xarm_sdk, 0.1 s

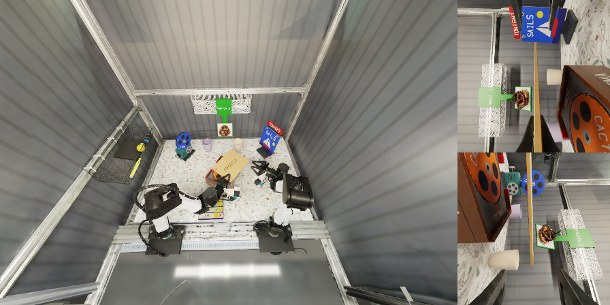R 346 -219 171, 55 84 -1, 3 0 100, 56. L 271 -57 170, 85 -53 0, 0 0 -100, 4. Camera -135 -67 901, 63 1 -78, -2 -100 -2
right.set_servo_cartesian([345.6, -219.4, 171.5, 90.7, -1.6, 146.9])
right.set_gripper_position(503)
left.set_servo_cartesian([270.6, -56.9, 170.2, -90.3, 0.0, -121.9])
left.set_gripper_position(36)

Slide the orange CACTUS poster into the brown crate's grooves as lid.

right.set_servo_cartesian([350.4, -221.9, 181.4, 97.5, -9.4, 145.5])
right.set_gripper_position(504)
left.set_servo_cartesian([270.6, -56.9, 172.9, -89.8, -0.2, -121.9])
left.set_gripper_position(0)
